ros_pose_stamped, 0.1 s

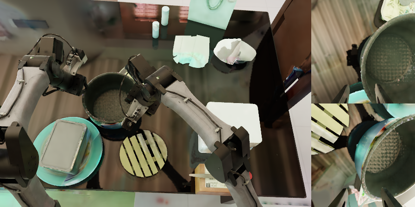R 374 71 136, 14 31 -94, 40 85 34, 52. L 439 278 136, 30 -23 -93, -32 -94 13, 41. Camera 7 13 903, 44 0 -90, 3 -100 2
right_pose: {position: {x: 0.3743, y: 0.0713, z: 0.1362}, orientation: {x: 0.214, y: 0.961, z: 0.171, w: 0.036}}
right_gripper: {position: 0.0516}
left_pose: {position: {x: 0.4389, y: 0.2783, z: 0.1359}, orientation: {x: 0.970, y: -0.150, z: 0.167, w: 0.095}}
left_gripper: {position: 0.0409}

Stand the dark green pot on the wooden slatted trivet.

right_pose: {position: {x: 0.3737, y: 0.0734, z: 0.1170}, orientation: {x: 0.214, y: 0.962, z: 0.167, w: 0.037}}
right_gripper: {position: 0.0518}
left_pose: {position: {x: 0.4452, y: 0.2735, z: 0.1147}, orientation: {x: 0.972, y: -0.140, z: 0.163, w: 0.096}}
left_gripper: {position: 0.0423}
